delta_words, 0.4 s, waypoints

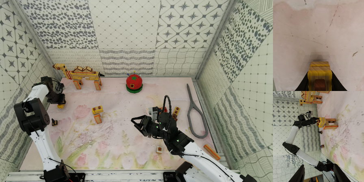R -10 653 325, -85 29 43, 29 95 -8, 50. L -537 836 577, 1 97 24, 100 0 -5, 31. Camera 869, 0 77 63, 100 0 0

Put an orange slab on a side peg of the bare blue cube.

R right 0 open 1 L right 6 up 77 near 42 tipaway 1 ccw 4 close 31
